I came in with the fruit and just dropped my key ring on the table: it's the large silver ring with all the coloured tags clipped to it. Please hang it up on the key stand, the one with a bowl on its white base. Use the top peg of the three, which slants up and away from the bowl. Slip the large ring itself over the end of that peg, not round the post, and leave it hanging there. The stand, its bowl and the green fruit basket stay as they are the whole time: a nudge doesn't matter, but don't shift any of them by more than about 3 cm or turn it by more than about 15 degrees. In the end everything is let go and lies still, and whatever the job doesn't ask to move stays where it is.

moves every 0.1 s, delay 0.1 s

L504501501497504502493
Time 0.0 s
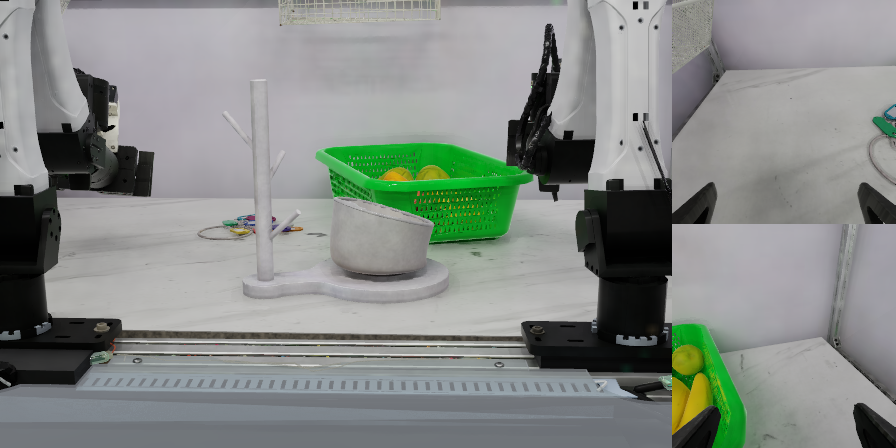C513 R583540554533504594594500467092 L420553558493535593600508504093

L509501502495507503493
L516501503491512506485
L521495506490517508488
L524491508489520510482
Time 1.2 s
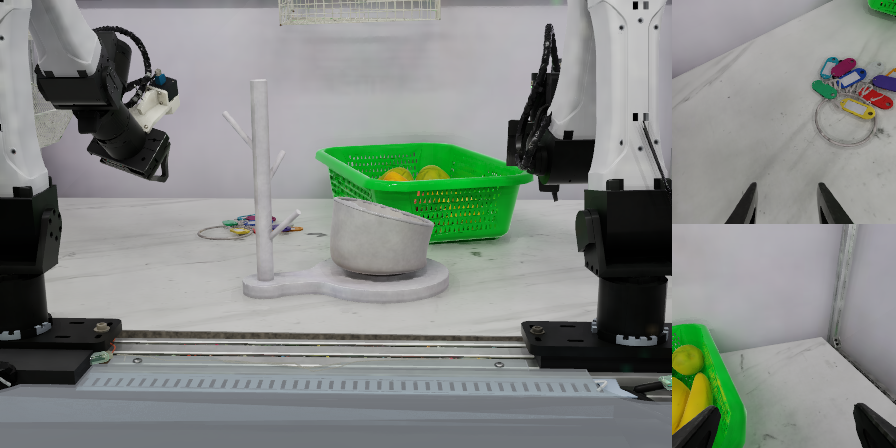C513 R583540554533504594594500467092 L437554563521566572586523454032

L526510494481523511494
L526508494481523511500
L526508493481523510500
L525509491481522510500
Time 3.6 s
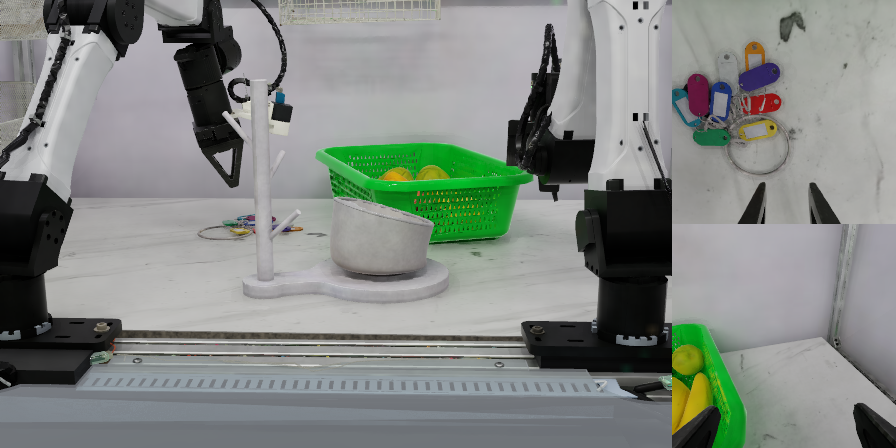C513 R583540554533504594594500467092 L463558566520598505521501402027

L498501491496501502500
L499501493497501501500
L500501496
hold
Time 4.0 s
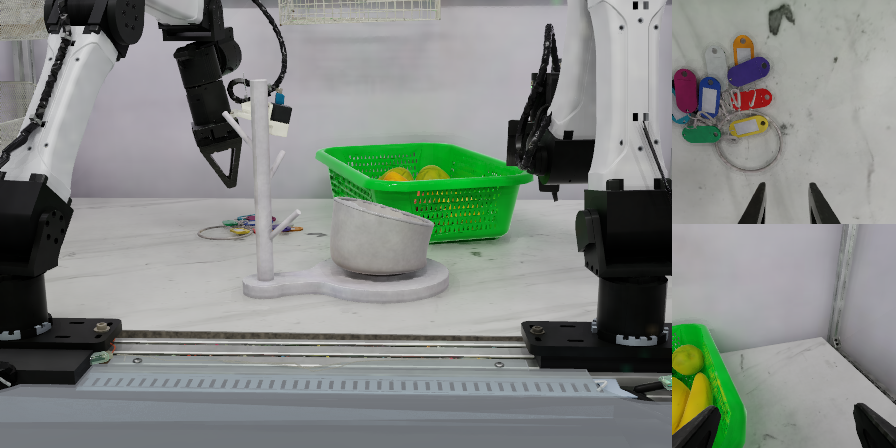C513 R583540554533504594594500467092 L463558564519598502520498402027

hold
hold
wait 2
L498514504
L496529507
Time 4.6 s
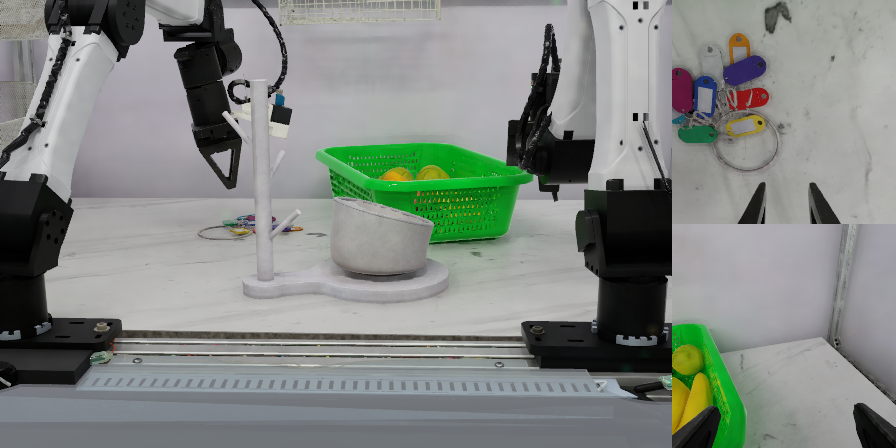C513 R583540554533504594594500467092 L463558564519598502520498402027

L495532506
L495540504
L495538506
L494535507
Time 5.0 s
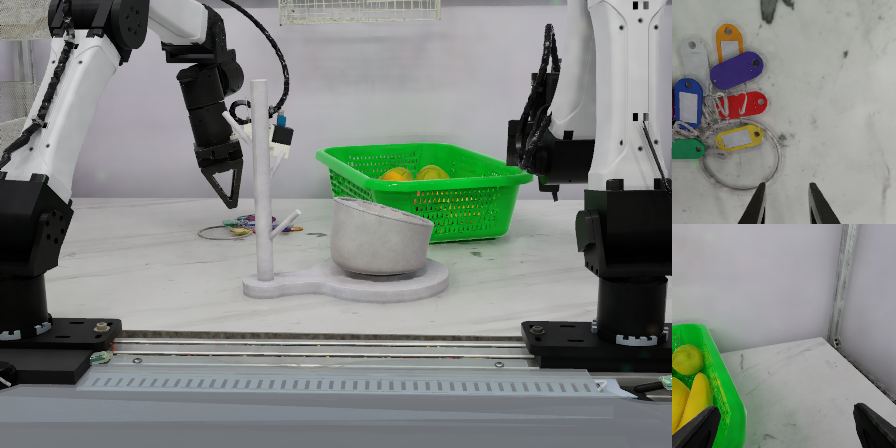C513 R583540554533504594594500467092 L463568564519598500519497402027

L494529507
L495525505
L496520504
L496519502
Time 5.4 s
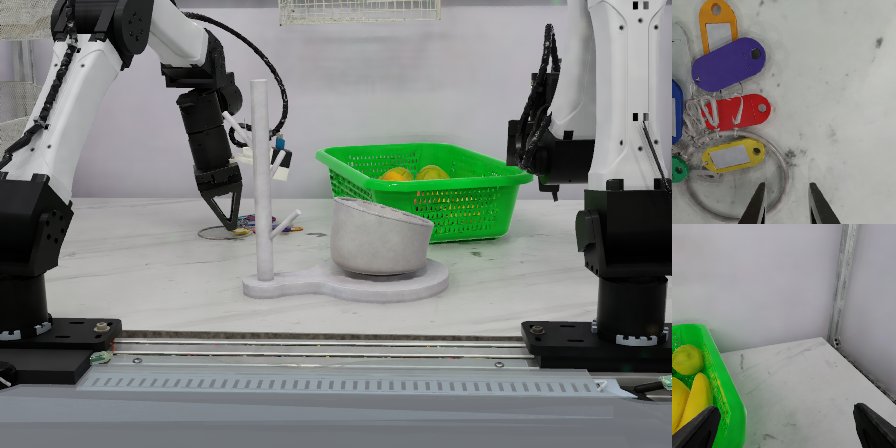C513 R583540554533504594594500467092 L462575566519598501519498402027

L496518501
L495515500
L495514499
L495514499
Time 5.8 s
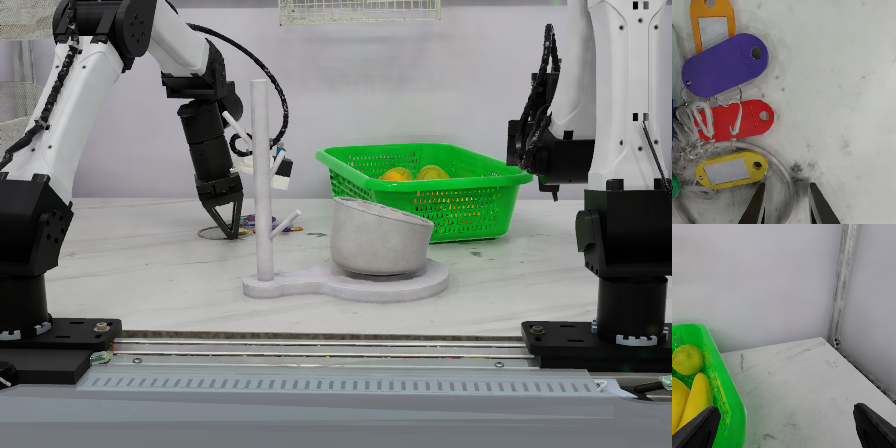C513 R583540554533504594594500467092 L463578567519598502519499402027

L495516498
L494518496
L494518496
L494518496
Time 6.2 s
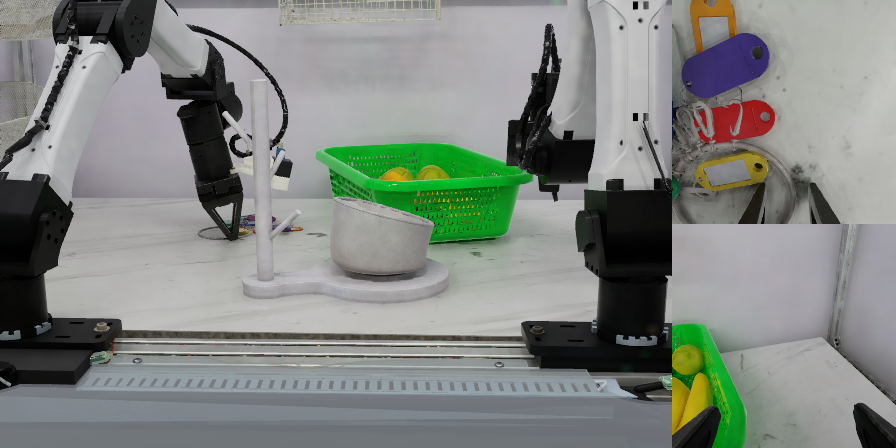C513 R583540554533504594594500467092 L463578567520598502519499402026

L494518496
L494518496
L494518496
L494518496
L494518496
L494518496
L496513498499499501494
L498507499499499501494
L498508499499499501476
L497508499499499501479
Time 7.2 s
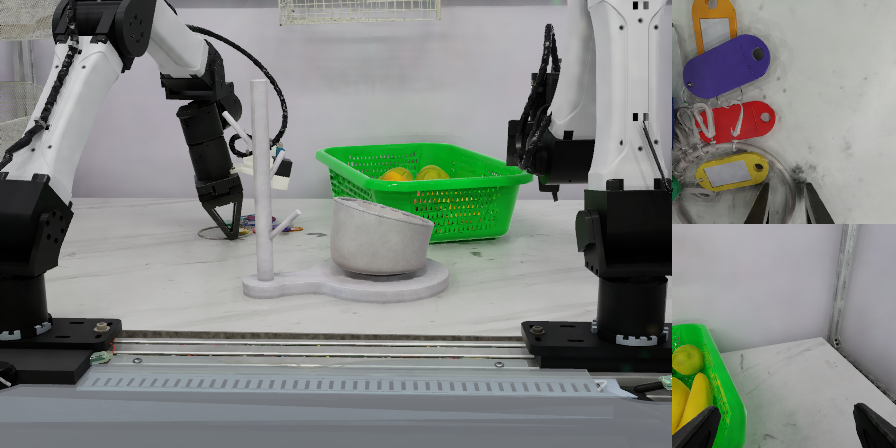C513 R583540554533504594594500467092 L463578567520598503519499402007

L496507500499498501493
L496508498498498501500
L496507498
L496508498
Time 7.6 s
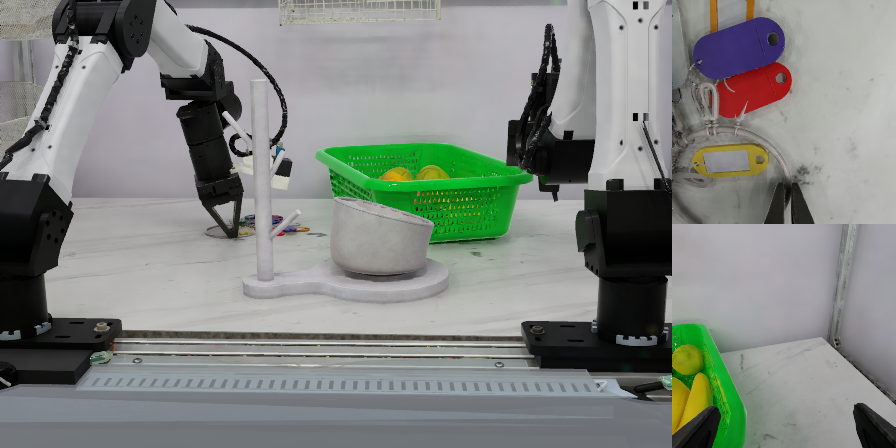C513 R583540554533504594594500467092 L463578568520598504519500402004

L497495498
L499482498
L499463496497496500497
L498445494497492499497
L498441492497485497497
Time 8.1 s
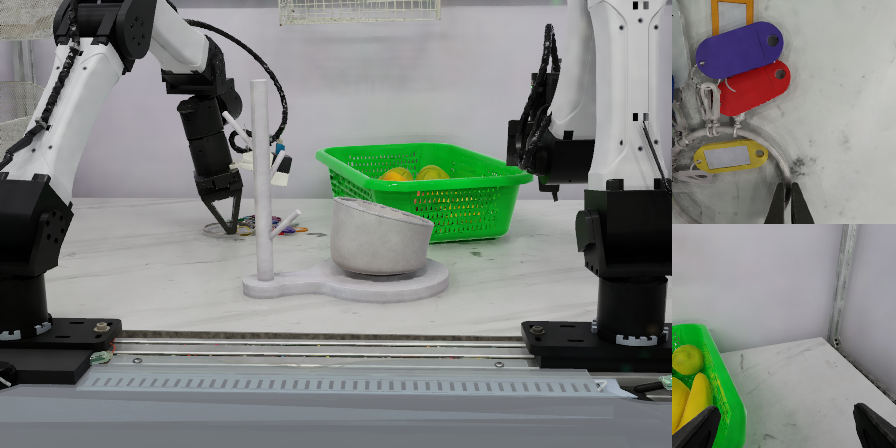C513 R583540554533504594594500467092 L462574567519598500521496402004

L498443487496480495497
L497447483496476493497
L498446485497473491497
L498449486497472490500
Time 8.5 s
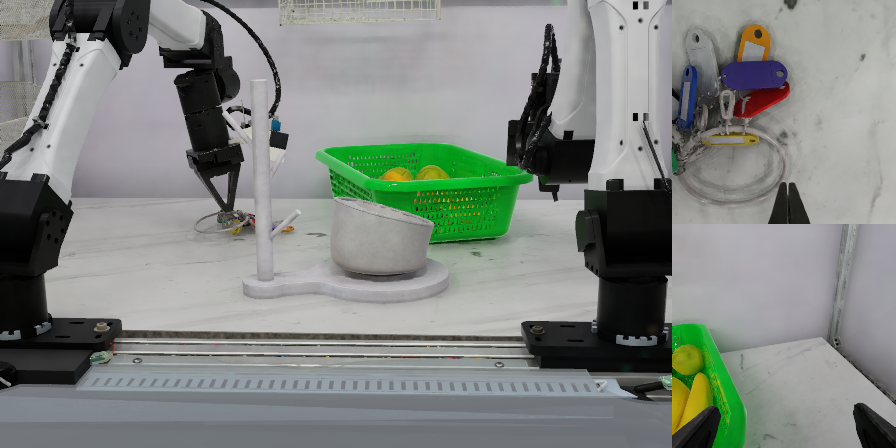C513 R583540554533504594594500467092 L461564564521598499540491409000

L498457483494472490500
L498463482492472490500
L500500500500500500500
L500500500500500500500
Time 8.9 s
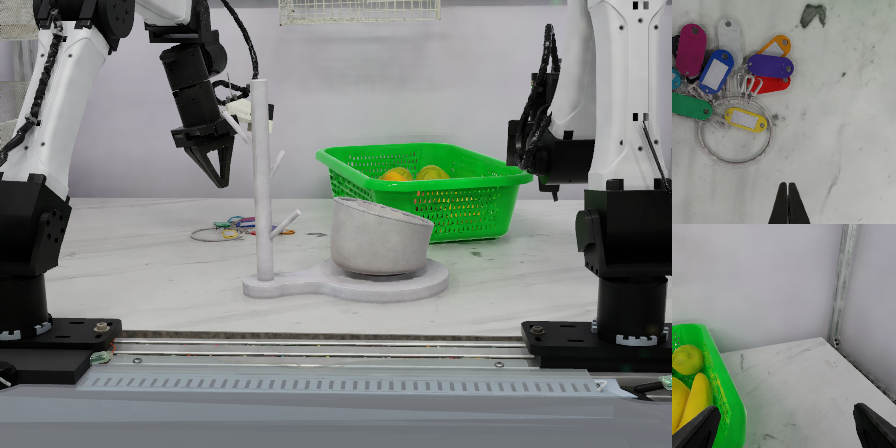C513 R583540554533504594594500467092 L460558562526597499558483421000

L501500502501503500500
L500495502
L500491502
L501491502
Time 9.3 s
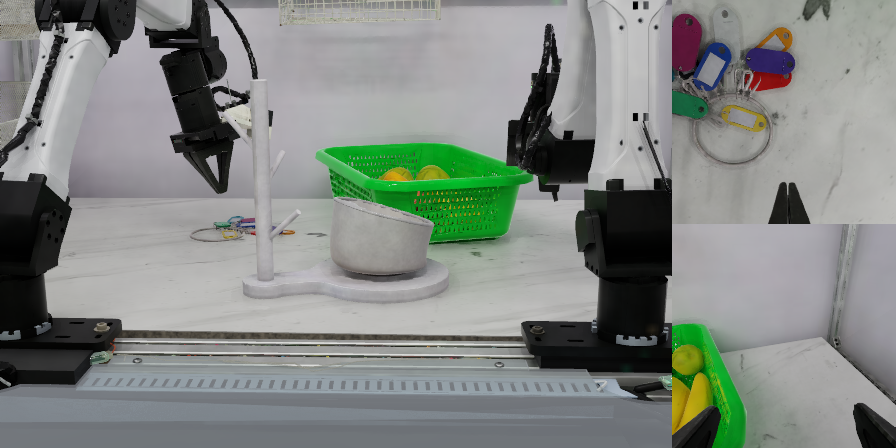C513 R583540554533504594594500467092 L460560562525597497557483419000

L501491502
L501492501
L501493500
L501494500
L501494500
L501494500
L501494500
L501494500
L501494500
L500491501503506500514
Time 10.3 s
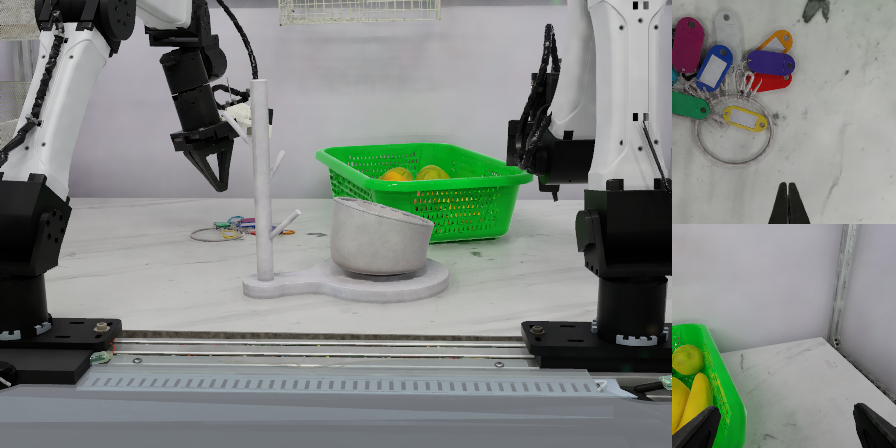C513 R583540554533504594594500467092 L460559562525597498556483419000

L498489501504512500509
L495490502504518500514
L492493501504522501506
L489502500503524501514
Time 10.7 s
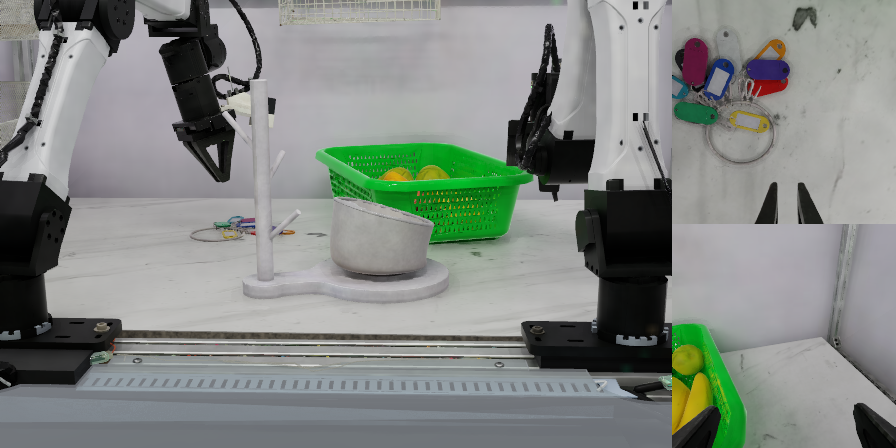C513 R583540554533504594594500467092 L460554563525597500544489411016

L488513499501525502510
L490521497500526502506
L493526498500526502500
L494531499500527503500
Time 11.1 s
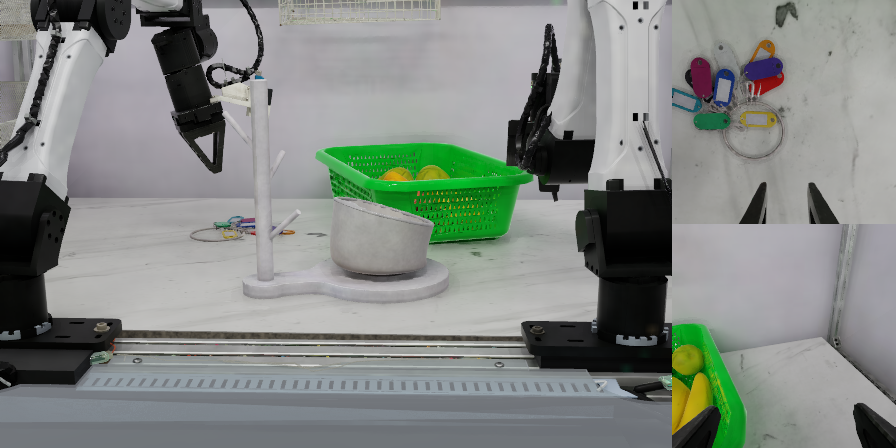C513 R583540554533504594594500467092 L457553563525597500522495403025

L494533499499527503500
L493534499499527503500
L493533499500526503500
L492532499501526503500
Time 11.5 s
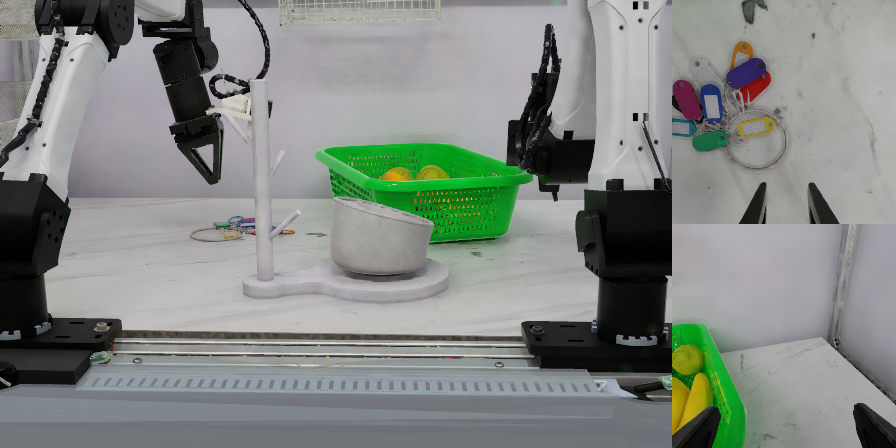C513 R583540554533504594594500467092 L457557563523597497496498400025

L492532500501526503500
L492542499499520504500
L492550498497513504500
L492553497496508504500
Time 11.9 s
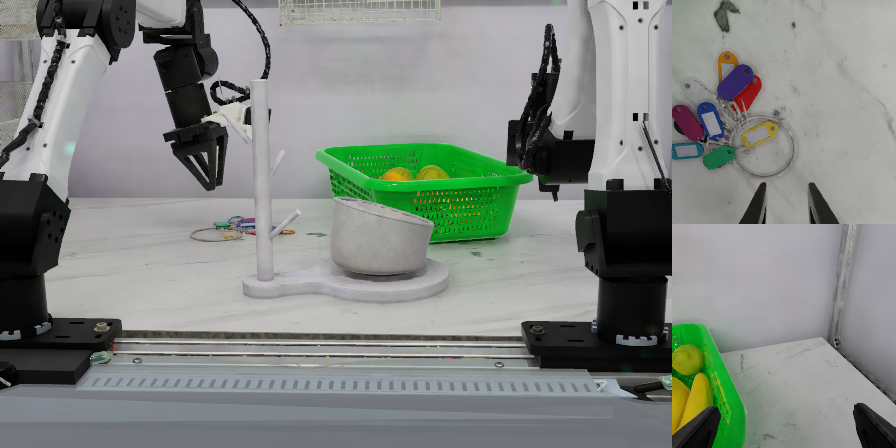C513 R583540554533504594594500467092 L456561563522597497474503403025

L493547497496504503500
L493542499496502503500
L493538499496500503500
L493537497495500503500
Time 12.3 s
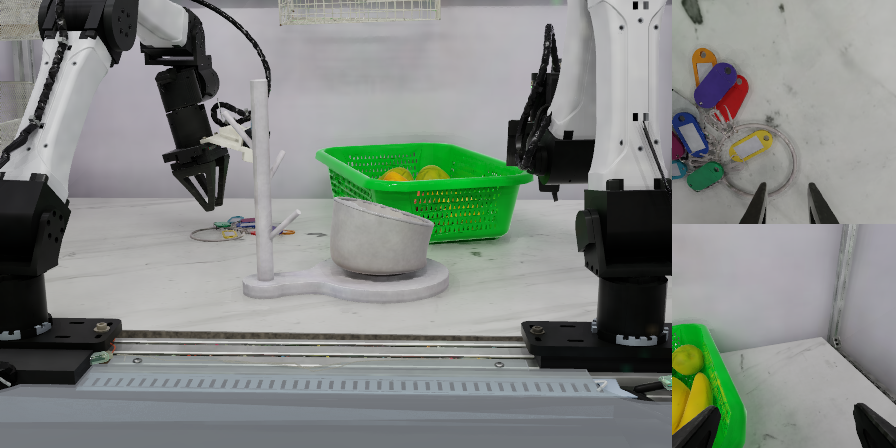C513 R583540554533504594594500467092 L456567564522597497471504405025

L493536495495499503500
L493536494494499503500
L493535494494499503500
L493535494494499503500
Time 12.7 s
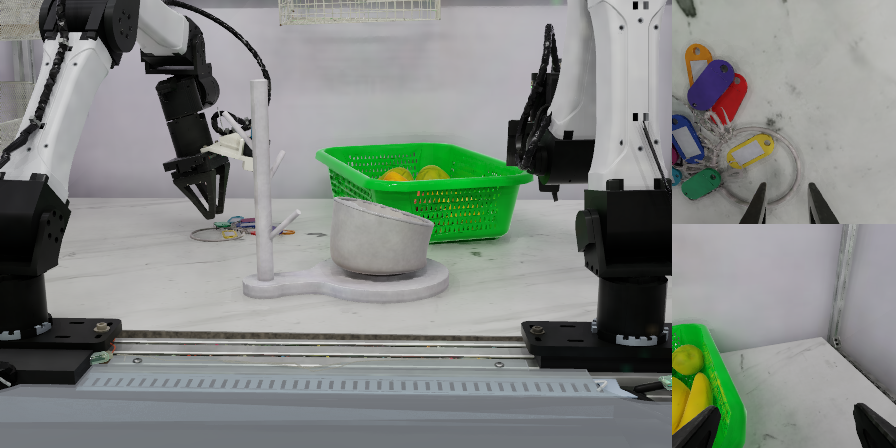C513 R583540554533504594594500467092 L456570564522597498470504405025

L493535493494499504500
L493533493494499504500
L493530493494499504500
L493528492494499503500
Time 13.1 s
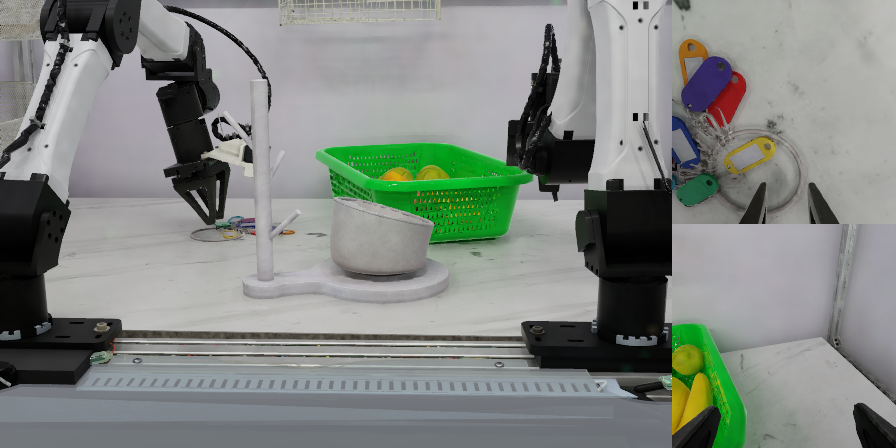C513 R583540554533504594594500467092 L456572565522598498470505405025

L493527491494499503500
L493527491493499503500
L493526492494499503500
L494522493494499503500
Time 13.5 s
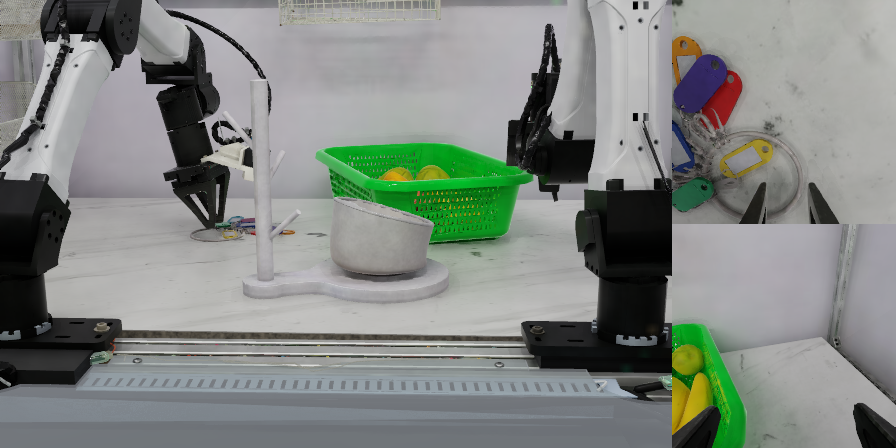C513 R583540554533504594594500467092 L456575564521598496470502405025

L495515495496499502500
L498505498
hold
L499501499
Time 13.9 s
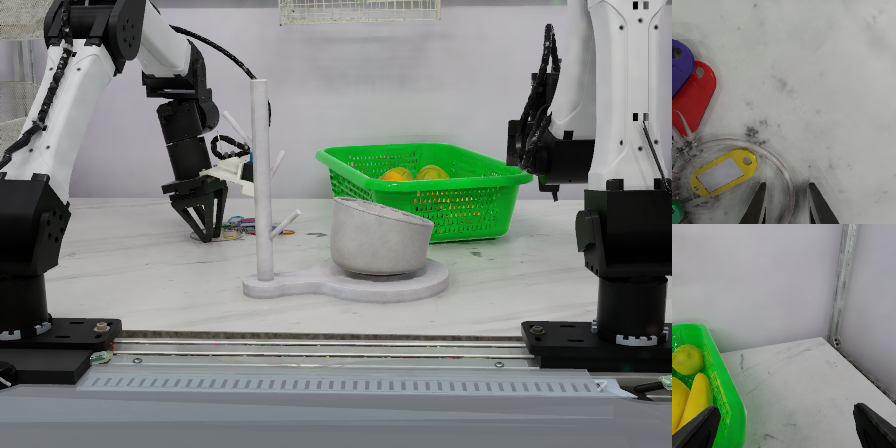C513 R583540554533504594594500467092 L455578563520598493471499404025

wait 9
L499501499500500501474
L499501499500500501474
L500501500500500500490
hold
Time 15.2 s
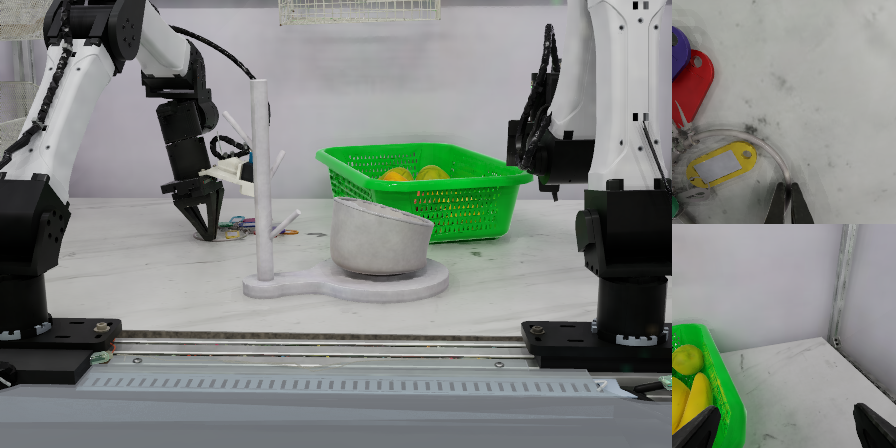C513 R583540554533504594594500467092 L454578563520598493471499404004

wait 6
L500493499
L500485500
L500475500
L501466500
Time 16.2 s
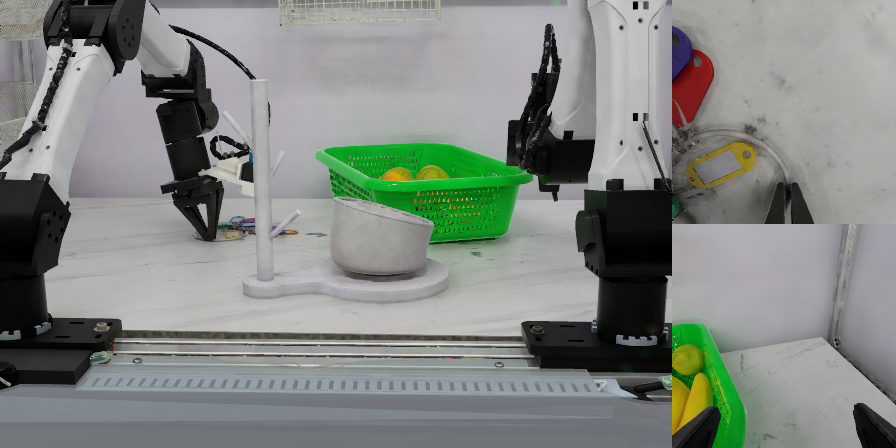C513 R583540554533504594594500467092 L454578562518598492471497404004

L502457501501499499497
L504452501502497498497
L503450496501489497497
L503446494500483495497
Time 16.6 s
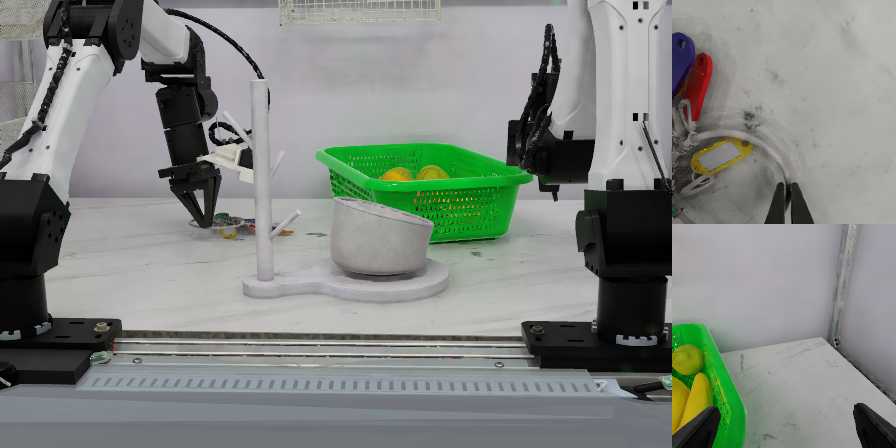C513 R583540554533504594594500467092 L453572561517598489474494404004

L503444492501477494497
L504444492501475493497
L506448491500473492497
L508454489499473491497
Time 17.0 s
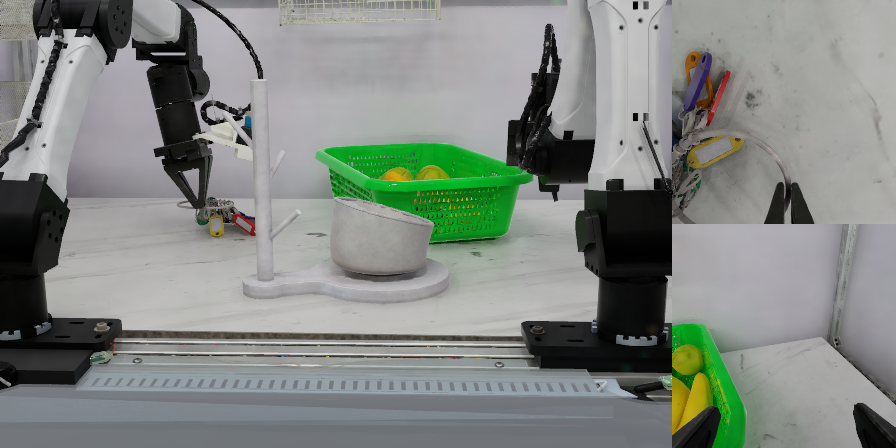C513 R583540554533504594594500467092 L451563559519598491497491400004

L509458489498473491497
L509459489498472490497
L510457492499472490497
L510456493499472490497
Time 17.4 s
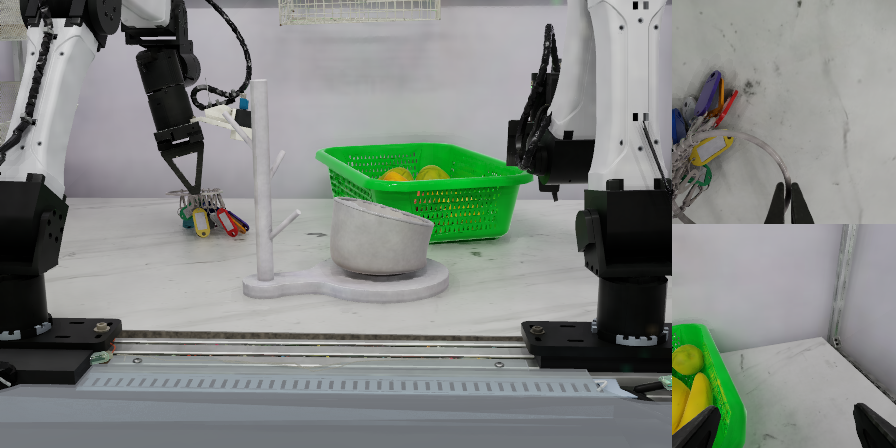C513 R583540554533504594594500467092 L451558554524597490523484404004

L511456494500473490497
L511457493499473490497
L511458492498473489497
L511458493498473489497
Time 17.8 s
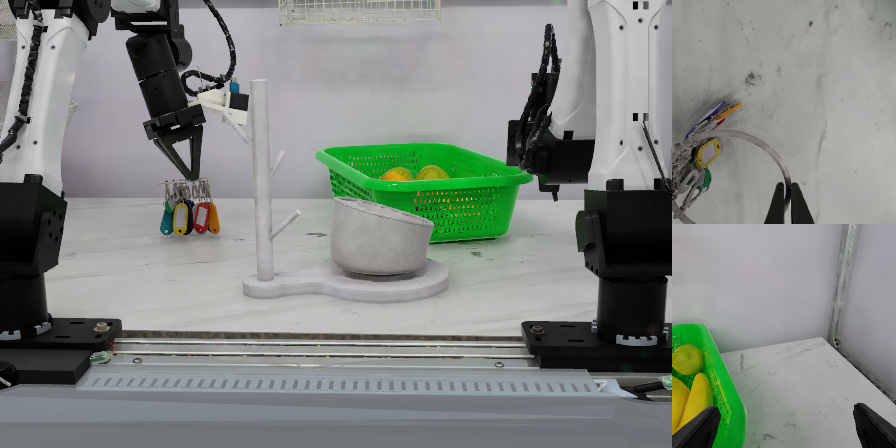C513 R583540554533504594594500467092 L451552552529595492547478415004

L510459492498473489497
L510459490497473489497
L511459490497474489497
L511459490497474489497
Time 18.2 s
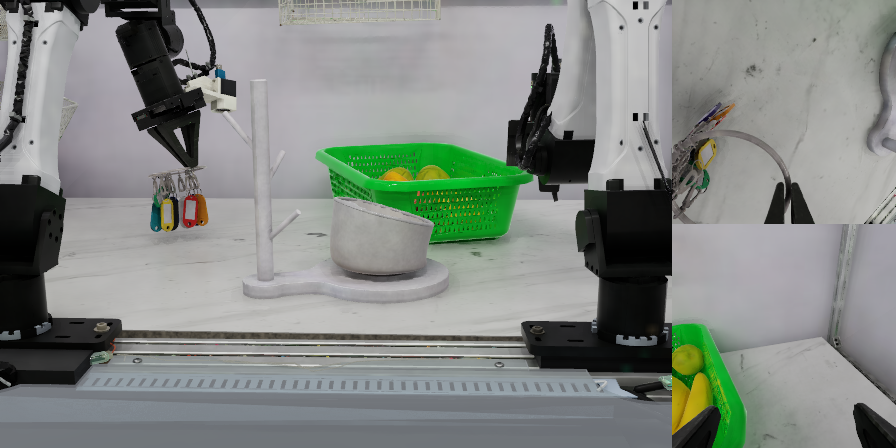C513 R583540554533504594594500467092 L451547549535594494568470432004

L511460489497474489497
L511461488496474488497
L511461488496474488497
L511461489496474488497
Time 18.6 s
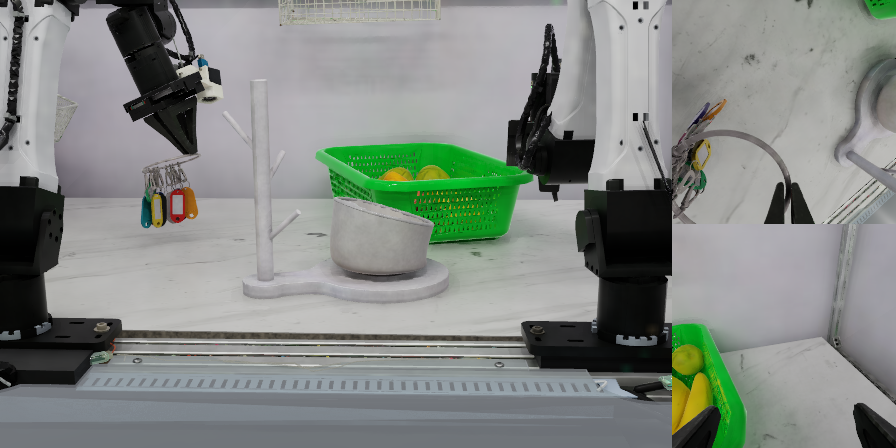C513 R583540554533504594594500467092 L452542545540591496581462455004

L511462488496475488497
L511463488496475488497
L511463488495475488497
L511464489495475488497
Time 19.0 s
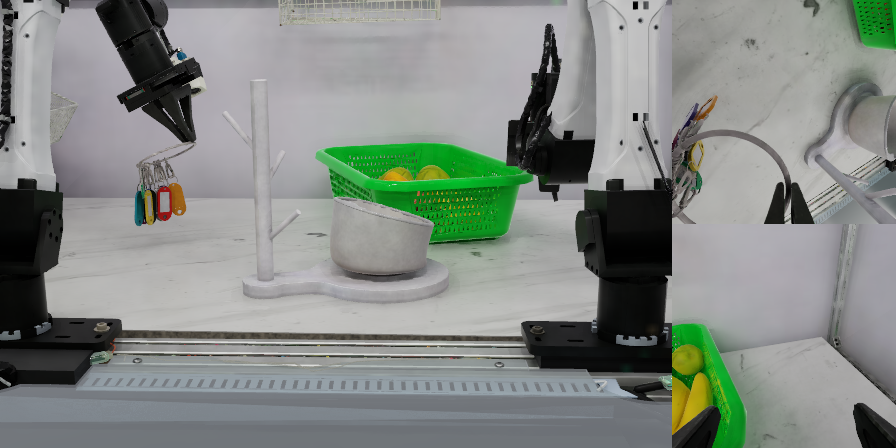C513 R583540554533504594594500467092 L453537541546589498587455481004

L511465488495476488497
L511466487494476488497
L511466487494476487497
L511466487494476487497
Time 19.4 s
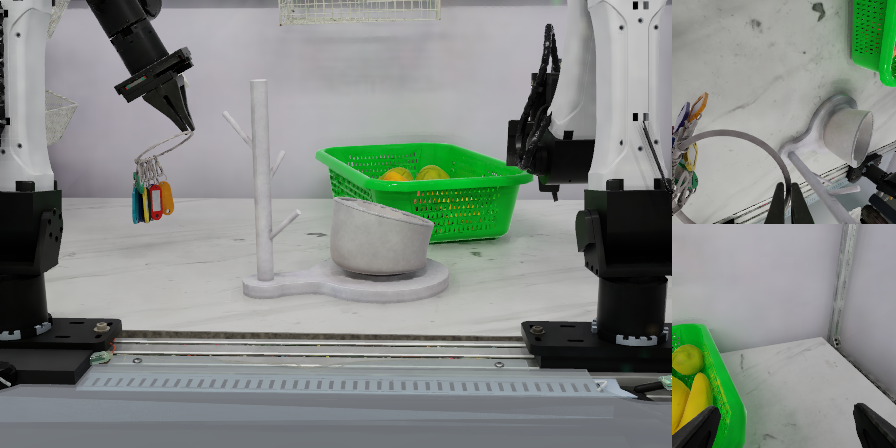C513 R583540554533504594594500467092 L453533536550586501586450508004

L511467486494476487497
L511467486494477487497
L511467486493477487497
L512467486493477486497
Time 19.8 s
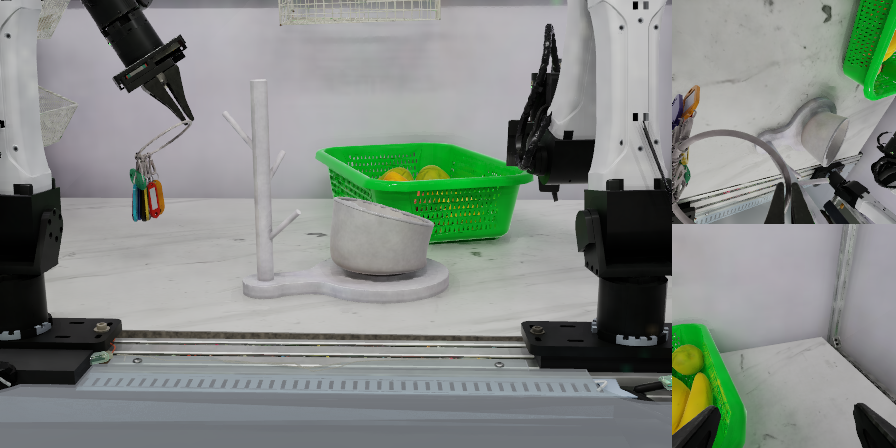C513 R583540554533504594594500467092 L454529531555583503578447534004

L511468486492477486497
L511469485492477486497
L511469485491478486497
L511469485491478486497
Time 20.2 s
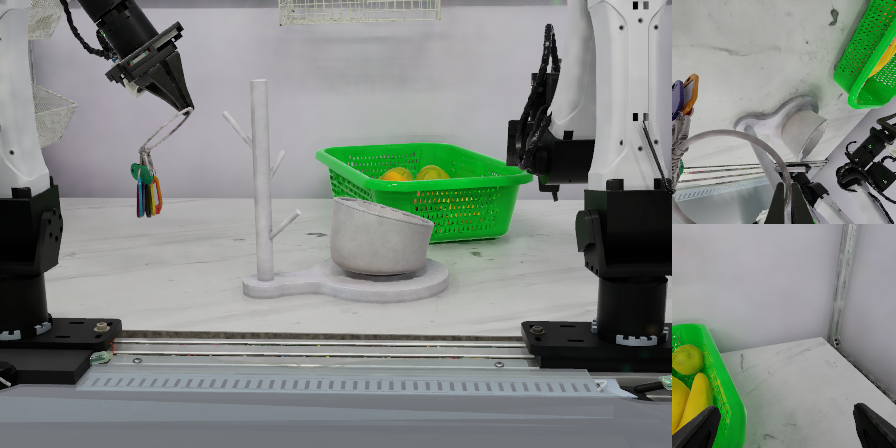C513 R583540554533504594594500467092 L454526526559580507563449558004

L512469485490479486497
L511469483490479485497
L512470482489479485497
L512470481489479485497
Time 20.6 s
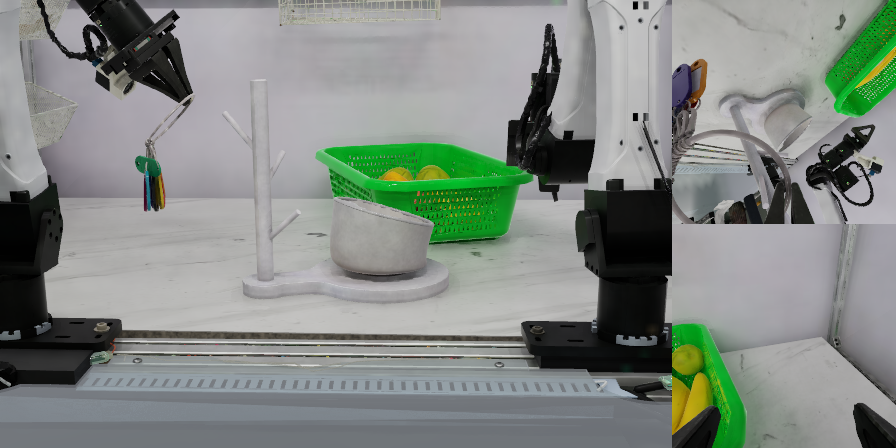C513 R583540554533504594594500467092 L455523521563577510544454577004

L511471484490482486497
L511473486492485487497
L511477491496491489497
L510480493499495491497
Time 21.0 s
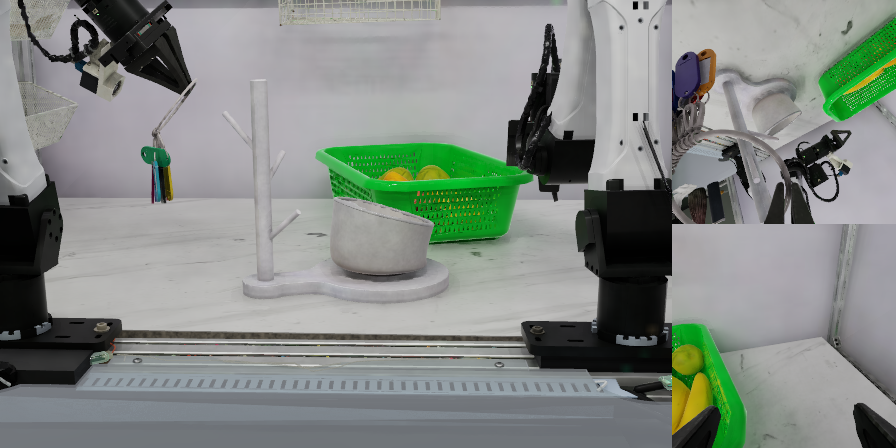C513 R583540554533504594594500467092 L455520518566574513526461588004

L509481495502499492497
L509481496503501493497
L509481496504502493497
L509481496505502493497
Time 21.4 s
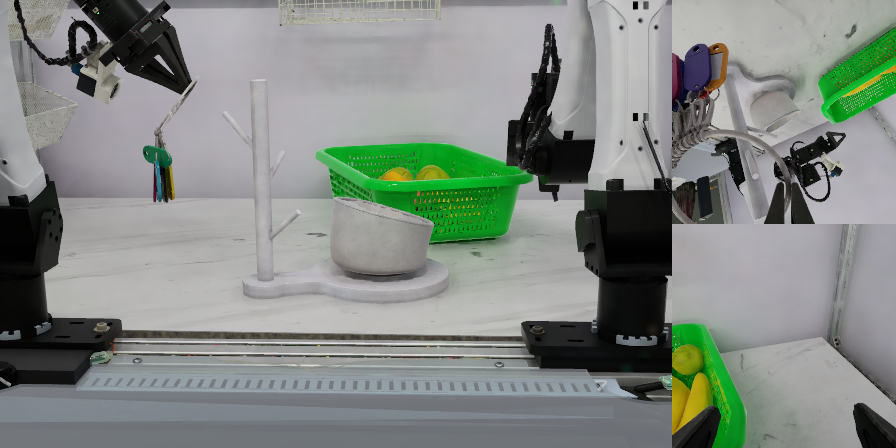C513 R583540554533504594594500467092 L456519517566574513523463590004

L508482497505502494497
L505485499504501496497
L503491502503501498497
L502495503
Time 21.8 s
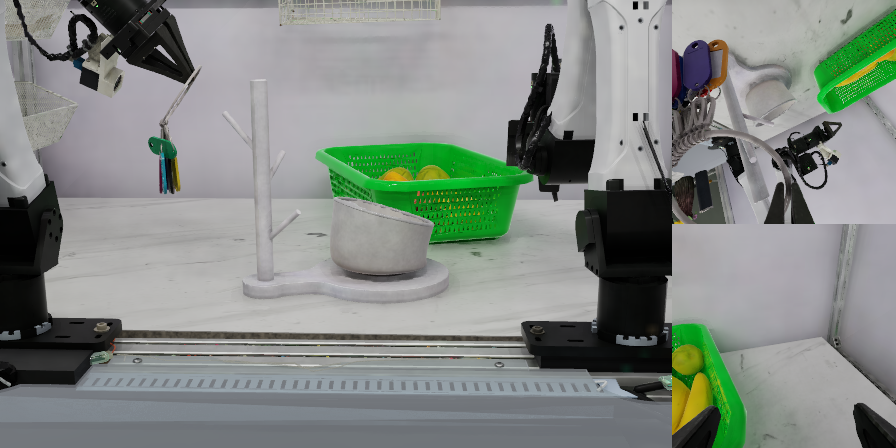C513 R583540554533504594594500467092 L457515516570570515522459589004

L501498503
L501499502
L500500502
L500501502
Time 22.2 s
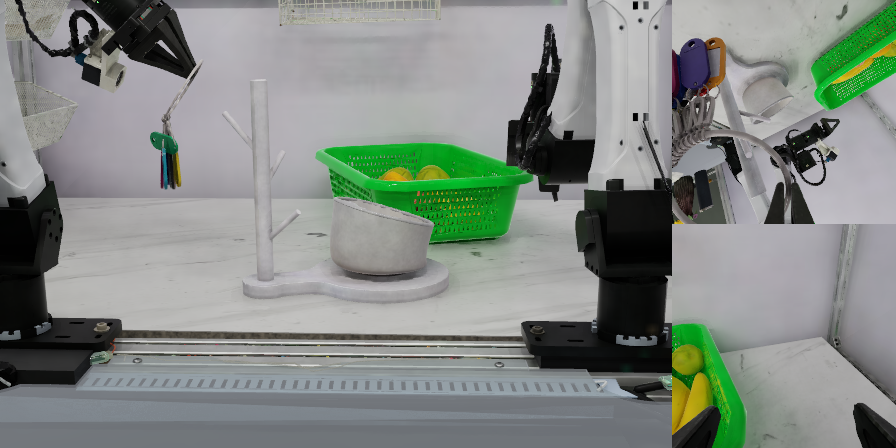C513 R583540554533504594594500467092 L458514516570569515522458588004

L499502502
L499502502
L499502501
hold
hold
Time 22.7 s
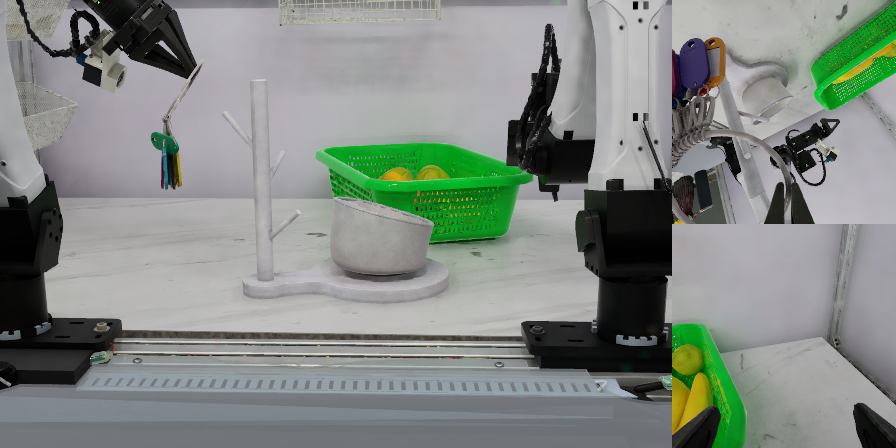C513 R583540554533504594594500467092 L458515517570569515522458588004

hold
L505506500499499501497
L511511501498499502497
L518519501496498503497
L520527502493497504497
L518531503494496504497
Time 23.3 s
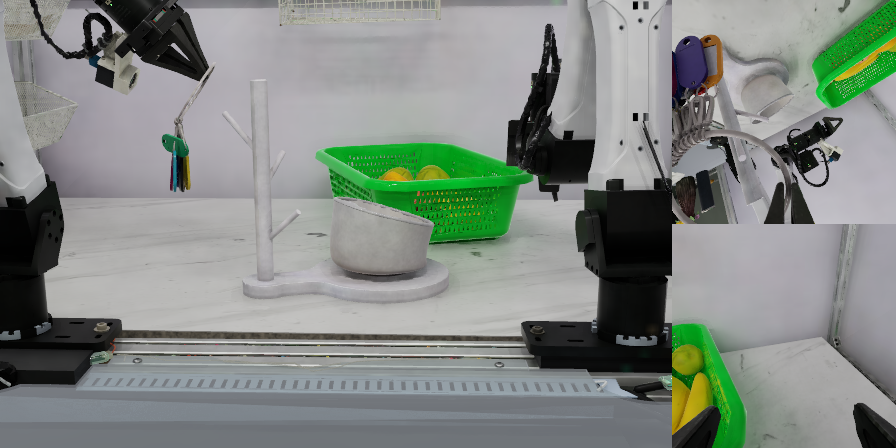C513 R583540554533504594594500467092 L463517516570570513525460588004

L515530505496495503497
L510526505498495503497
L506522505499496502497
L503519504500496501497
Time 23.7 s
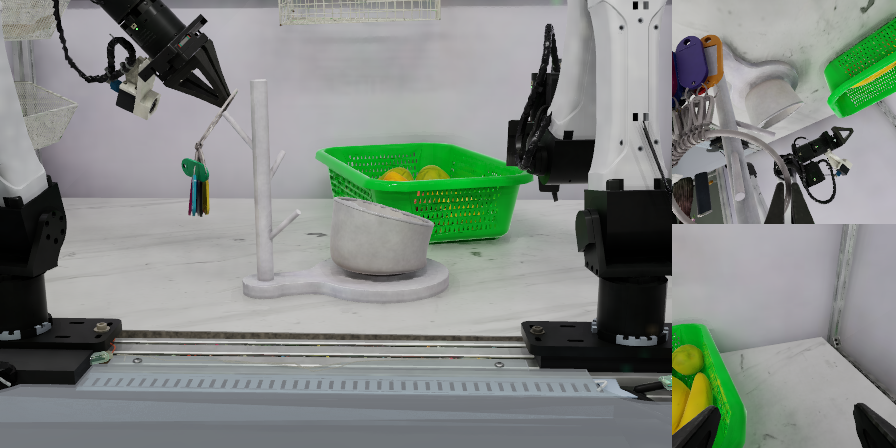C513 R583540554533504594594500467092 L468524516568572511524464590004

L502518503500497501497
L501516501
L501513500
L500513499
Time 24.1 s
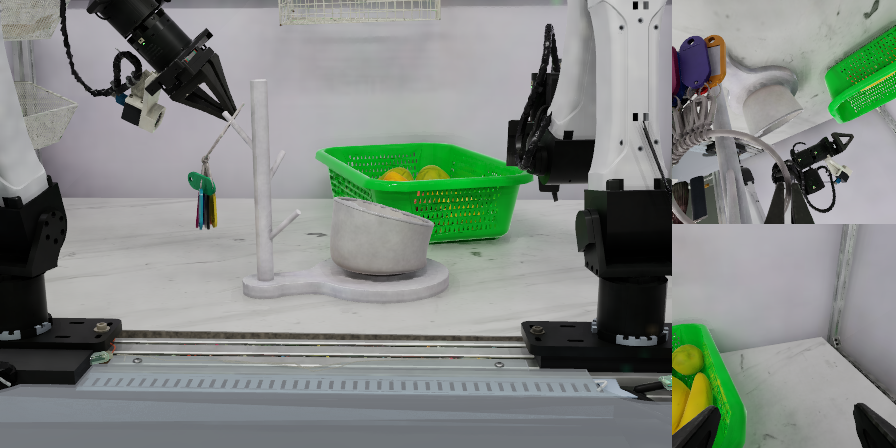C513 R583540554533504594594500467092 L469528517568572512523464590004

L500514498
L499513498
L499509498
L498506498
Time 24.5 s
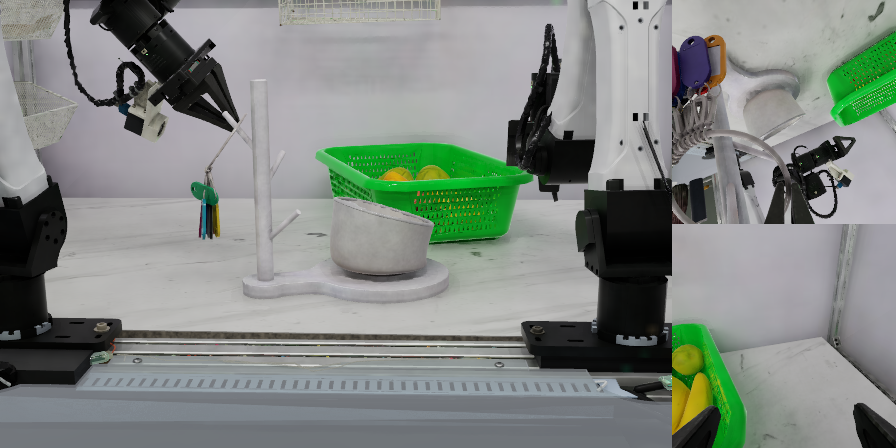C513 R583540554533504594594500467092 L470531517568572512523464591004

L498504498
L497504497
L497504497
L497504497
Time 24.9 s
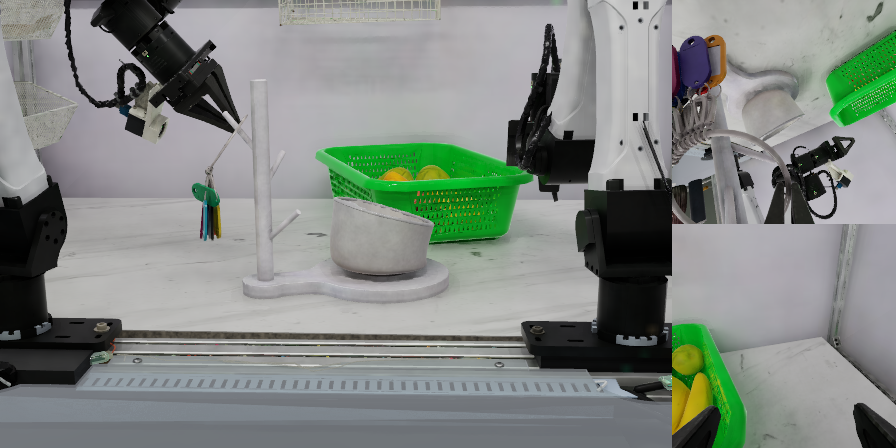C513 R583540554533504594594500467092 L470531517568572512522464590004

L498503497
L499503498
L499502499
hold
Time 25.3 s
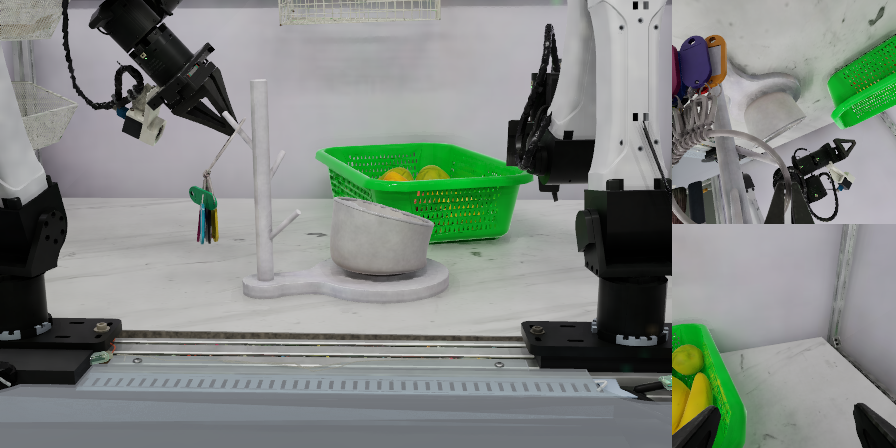C513 R583540554533504594594500467092 L469532516567573513522464591004

hold
hold
L500500500500500500516
L500500500500500500516
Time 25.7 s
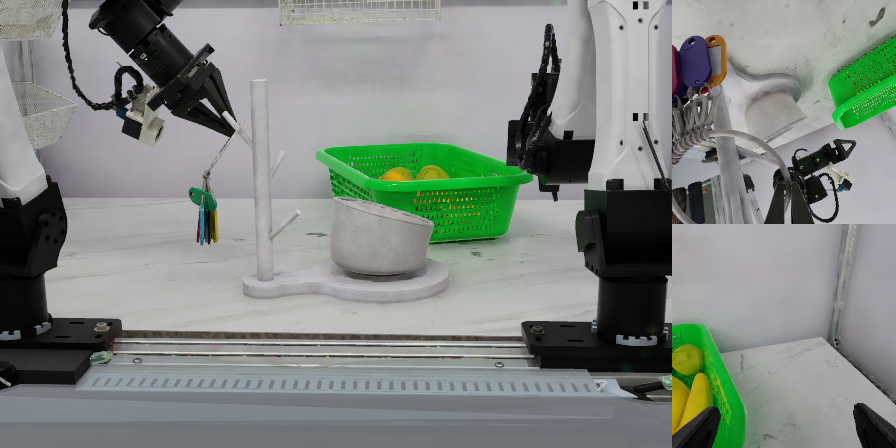C513 R583540554533504594594500467092 L469532517567573513522464591006

L500500500500500500512
hold
hold
hold
